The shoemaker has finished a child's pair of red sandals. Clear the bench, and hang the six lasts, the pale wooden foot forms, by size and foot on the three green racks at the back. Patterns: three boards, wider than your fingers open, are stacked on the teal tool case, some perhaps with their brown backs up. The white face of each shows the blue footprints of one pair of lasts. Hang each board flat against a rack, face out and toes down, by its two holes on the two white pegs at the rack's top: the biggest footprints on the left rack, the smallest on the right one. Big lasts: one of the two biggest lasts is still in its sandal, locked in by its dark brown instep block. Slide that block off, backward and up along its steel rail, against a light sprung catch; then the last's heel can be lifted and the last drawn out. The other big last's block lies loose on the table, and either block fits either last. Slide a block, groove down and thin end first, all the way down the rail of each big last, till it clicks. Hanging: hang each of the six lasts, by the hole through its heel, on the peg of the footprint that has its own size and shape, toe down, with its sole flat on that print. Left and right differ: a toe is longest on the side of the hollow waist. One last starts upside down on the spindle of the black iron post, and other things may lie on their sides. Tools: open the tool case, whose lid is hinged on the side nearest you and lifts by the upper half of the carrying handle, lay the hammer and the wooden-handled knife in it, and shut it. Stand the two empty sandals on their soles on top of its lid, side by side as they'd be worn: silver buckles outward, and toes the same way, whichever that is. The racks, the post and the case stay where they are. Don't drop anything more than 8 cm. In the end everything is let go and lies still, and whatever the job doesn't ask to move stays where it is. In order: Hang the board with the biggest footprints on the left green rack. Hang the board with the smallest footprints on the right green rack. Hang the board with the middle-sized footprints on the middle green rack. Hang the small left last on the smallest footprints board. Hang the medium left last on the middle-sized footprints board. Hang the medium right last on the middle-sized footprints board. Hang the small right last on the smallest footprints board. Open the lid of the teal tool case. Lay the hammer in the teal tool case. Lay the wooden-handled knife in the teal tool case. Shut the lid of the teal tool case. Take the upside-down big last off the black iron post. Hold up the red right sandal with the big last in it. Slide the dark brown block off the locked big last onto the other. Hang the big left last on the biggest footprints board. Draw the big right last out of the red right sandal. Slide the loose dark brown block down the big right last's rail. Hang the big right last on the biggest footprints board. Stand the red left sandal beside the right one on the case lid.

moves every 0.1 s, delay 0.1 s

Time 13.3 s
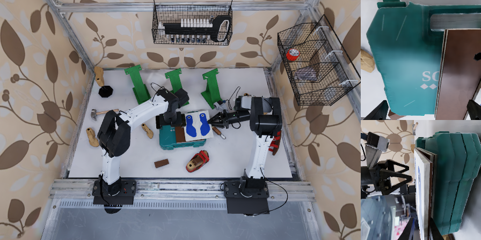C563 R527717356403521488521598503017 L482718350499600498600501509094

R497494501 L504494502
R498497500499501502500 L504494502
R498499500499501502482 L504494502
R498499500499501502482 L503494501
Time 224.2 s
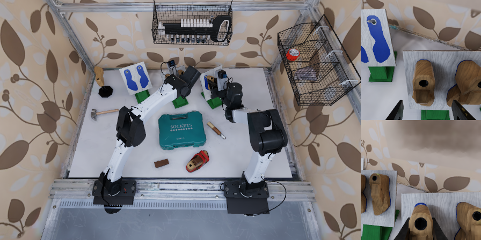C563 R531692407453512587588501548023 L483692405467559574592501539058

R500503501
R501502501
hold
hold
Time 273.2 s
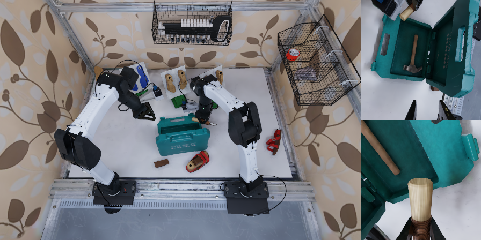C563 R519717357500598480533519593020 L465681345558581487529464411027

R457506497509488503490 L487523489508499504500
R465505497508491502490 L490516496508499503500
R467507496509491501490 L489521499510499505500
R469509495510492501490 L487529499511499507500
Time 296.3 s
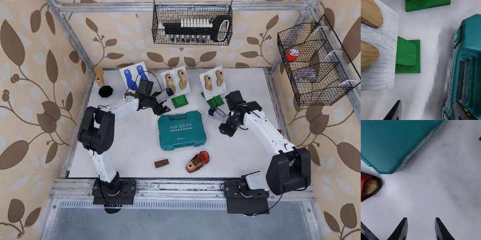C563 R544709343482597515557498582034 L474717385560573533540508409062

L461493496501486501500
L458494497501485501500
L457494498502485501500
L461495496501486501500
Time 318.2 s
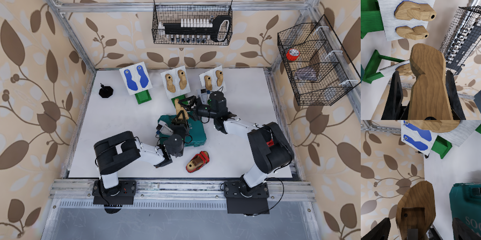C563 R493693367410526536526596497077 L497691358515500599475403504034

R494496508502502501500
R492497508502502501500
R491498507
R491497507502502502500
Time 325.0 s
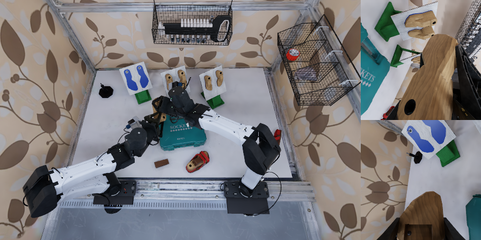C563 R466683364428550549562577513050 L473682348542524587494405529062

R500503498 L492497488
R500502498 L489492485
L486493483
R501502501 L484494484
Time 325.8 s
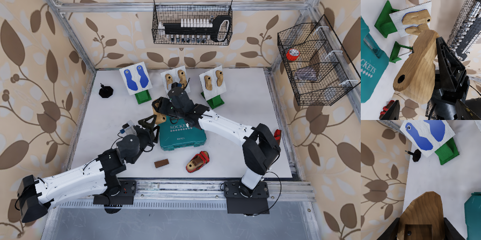C563 R466684363429551548563576514050 L468678340544522587494404528066

L489506492498498502500
L489505492
L489505492
L490505492
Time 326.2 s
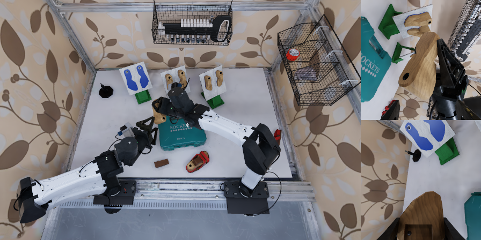C563 R466684363429551548563576514050 L466678337543523587494404528066

L492506494
L494507497
L495507499
L496506499
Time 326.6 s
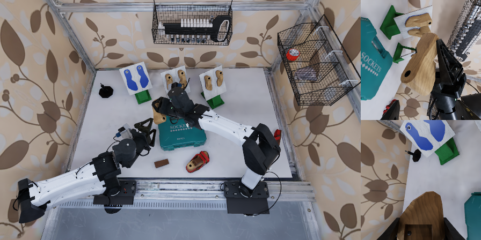C563 R466684363429551548563576514050 L465678336543523587494404528066

L496506499
L496505499
L497504499
L498503500
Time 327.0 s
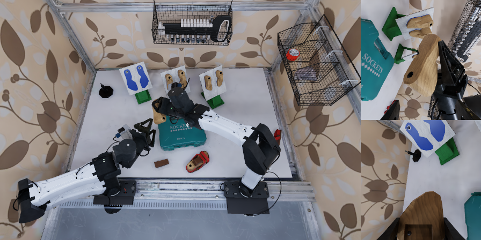C563 R466684363429551548563576514050 L465679336542524588495404529066

hold
hold
hold
hold
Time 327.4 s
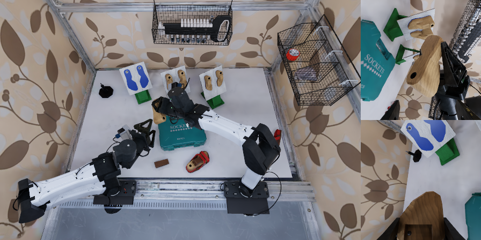C563 R466683363428550548563576514050 L464679336542524588495404529066

hold
L490495504499498502500
L481490507499495506500
L471483511497492509500
L467475513497492512500
L471479510497494511500
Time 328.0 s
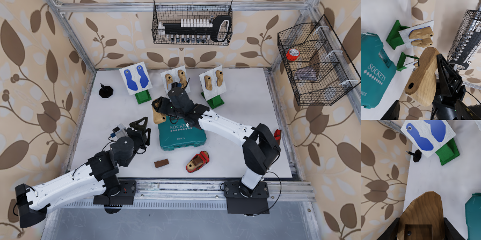C563 R466683363428550548563576514050 L456675340532528591497405531066

R496507496501497497490 L470484508495494514500
R491513493503495494490 L469487508494494516500
R490516492504494493490 L471485508494495514500
R483525487504490489490 L469485508494495514500
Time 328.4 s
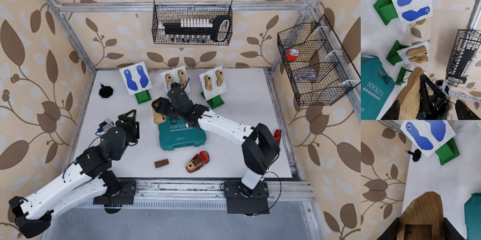C563 R465686362429552547565575516050 L445669343518533593503406533066

R479529484505488487490 L469488507493495516500
R480529485505488487490 L471487507493496515500
R478528486506488486490 L469485506493496515500
R478525488508488486490 L466486505493496515500
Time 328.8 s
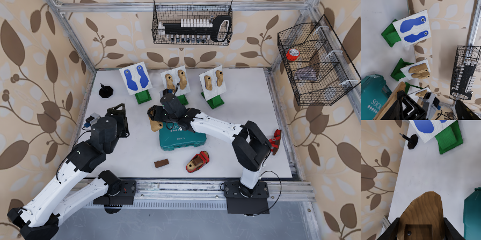C563 R458696357430559540570566526050 L434664346504540592510409539066

R479521491508489487490 L469487504493497514500
R479526490508488484490 L474489502493498512500
R479531491508488482490 L477490502493500511500
R485525494507491484490 L485493501495501508500
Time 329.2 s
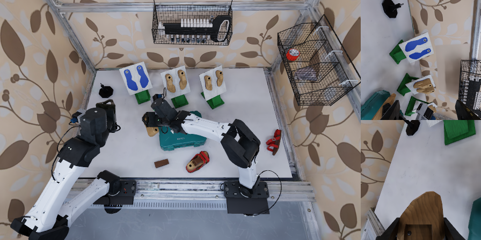C563 R450703355432564536574556538050 L423661348491545589517413546066

R486530493506491482490 L494494500497503506500
R487533493507490479490 L502495499498504503500
R483536494508489477490 L504494500499504502500
R485541492508489474490 L503493501500503501500
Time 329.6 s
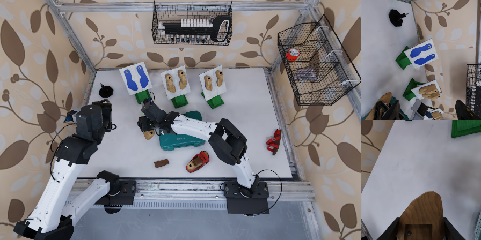C563 R443712354439572534577542549050 L420662348489548587520415549066

R491543492507489472490 L503492501501503501500
R495542493507490471490 L502493501
R500540495507490471490 L502495501
R504539495508490470490 L501498501
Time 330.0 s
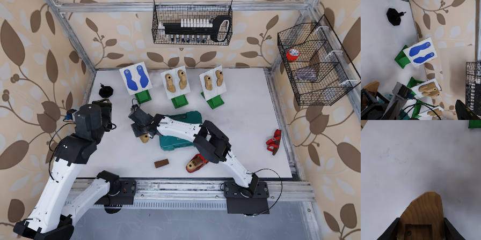C563 R436723352452581534578522559050 L421660348491547588522415548066

R509533495506491473490
R513528495505492476490
R516527495503495482490
R515526497502497487490
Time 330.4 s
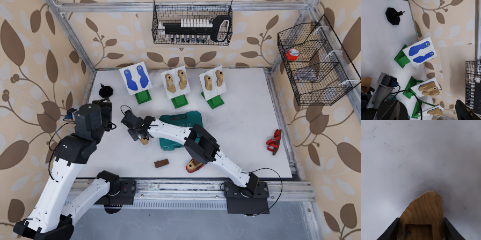C563 R434731352464586535575505566050 L421660348491548587522415548066

R512524497502498490490
R511525496501499492490
R510526496501499492490
R510525495500499493490
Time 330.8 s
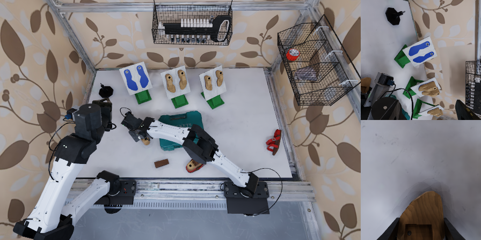C563 R436734352466587536575502566050 L421660348491548587522415548066

R509522495500499493490
R507516496500500495490
R504510497500500496490
R503507498501501497490
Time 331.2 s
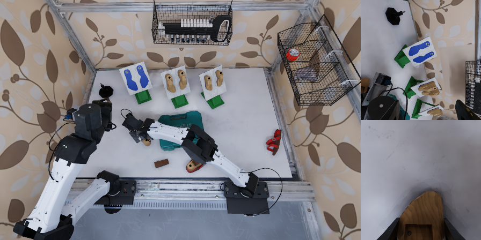C563 R436736352466587536575502566050 L421660348491548587522415548066

R504508498500501496490
R505508497500501496490
R505508497500501496490
R505508497500501496490
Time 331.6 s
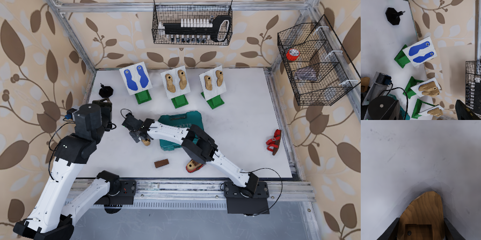C563 R435736352466587536575502566050 L421660348491548587522415548066

R505508497500501496490
R505509497500501496490
R505508497500501496490
R505508497499500496490
R505508497499500496490
R505508497498500497490
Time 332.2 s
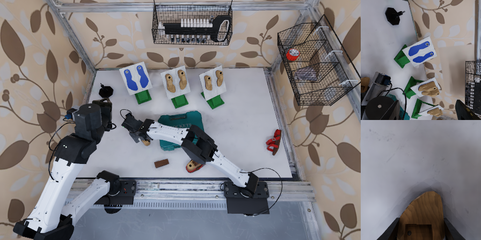C563 R435736352467587538576501566050 L421660348491547588522415548066

R505508497499500497490
R504508497498500497490
R504508497498500497490
R504507497
R504507497
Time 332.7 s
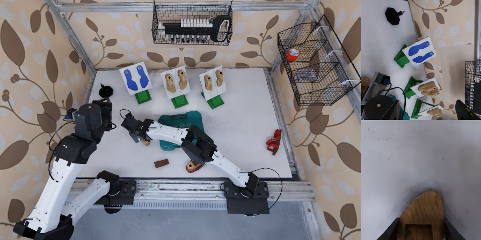C563 R435736353468587538576500565050 L421660348491547588522415548066

R504507497
R504507497
R504506497
R504506497
R503506497499500499530
R503506498499500499530
R502505498499499499526
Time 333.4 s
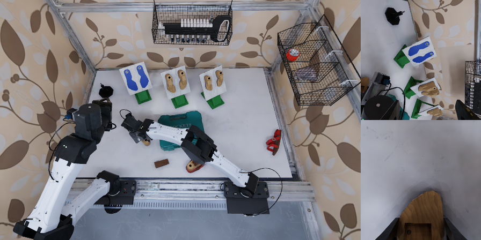C563 R436737352470587538577499564077 L421660348491547588522415548066

R500501498
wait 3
R502495498
R504489497499500500500
R508479492
R512469488
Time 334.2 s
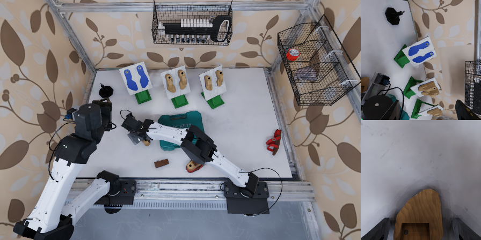C563 R437737352470587538577499564078 L421660348491547588522415548066

R515458484
R514447483
R509439486502498504500
R503431491504499508500
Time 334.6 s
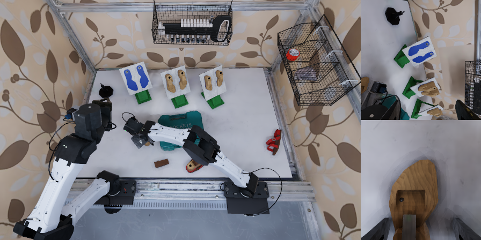C563 R445736344478592532576496565078 L421660348491547588522415548066

R502431500502503511500
R504435506499508513500
R514440504495513513511
R524443499492516512511
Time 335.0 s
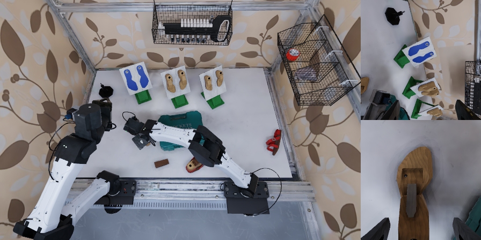C563 R448728341478593529578499562083 L421660348491547588522415548066

R520447501494514511506
R521445500494515512500
R527450498493517511500
R524457498495515510500
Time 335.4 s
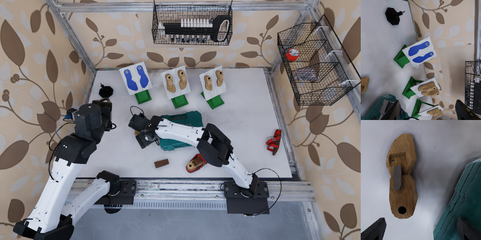C563 R458722338480595523586506550089 L421660348491547588522415548066

R526457498494517510500
R525457497494518511500
R519458499496515511500
R522457500496516511500
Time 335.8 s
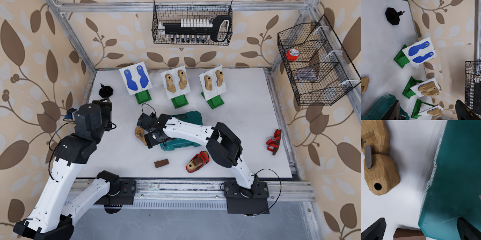C563 R469720334485598515593509535089 L421660348491547588522415548066

R524458499496518511500
R521462500497516510500
R524463499496518510500
R526465499495520510500
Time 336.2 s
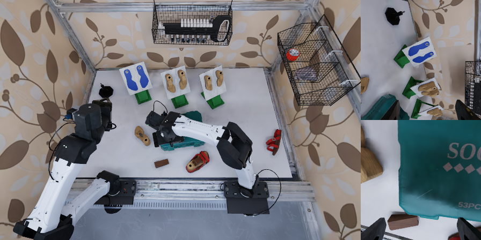C563 R478717331487599510597511520089 L421660348491547588522415548066

R520468500497516510500
R522469500497518509500
R525471498496519509500
R531475495495522509500
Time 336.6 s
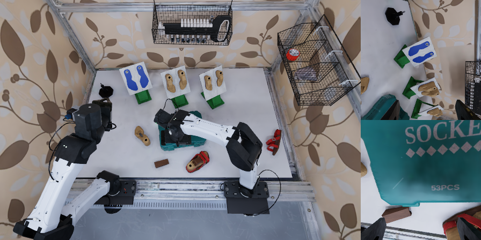C563 R488716328488599503599512502089 L421660348491547588522415548066

R535476496494525508500
R533478496494526508500
R531481496494526508500
R531485495495526507500
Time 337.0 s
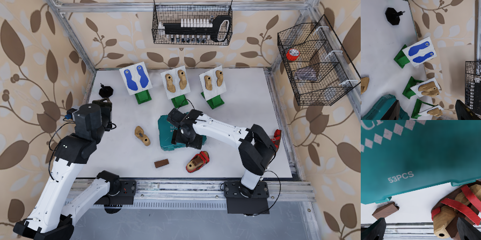C563 R502716325490599495597509476089 L421660348491547588522415548066

R530487495495525506500
R528489496496525506500
R526490497496526506500
R525493497497526506500
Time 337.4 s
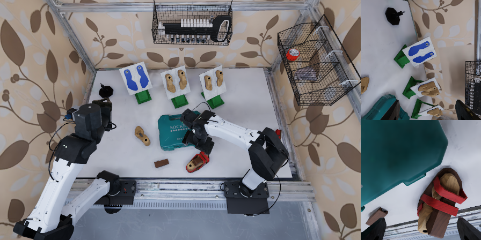C563 R514719321490599487587503451089 L421660348491547588522415548066

R523494498497526506500
R512491502500518507500
R508492505502517507500
R506493506502517507500
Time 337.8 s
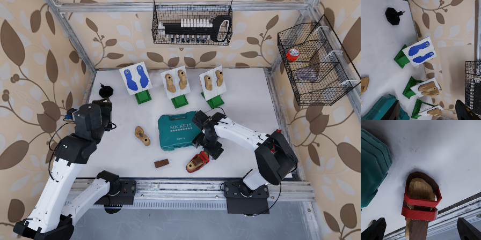C563 R523722317488598482575496434089 L421660348491547588522415548066

R507494505502516507500
R505493507503515506500
R501493509504513506500
R497491510505510507500
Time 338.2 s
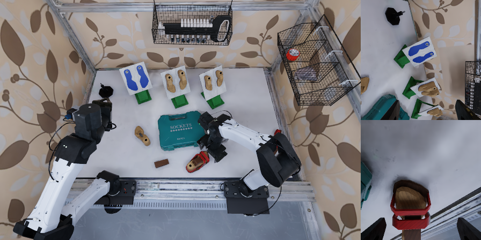C563 R527725315487597478564492424089 L421660348491547588522415548066

R495492511506507507500
R492493511507504507500
R491494510507503507500
R491495510507502506500
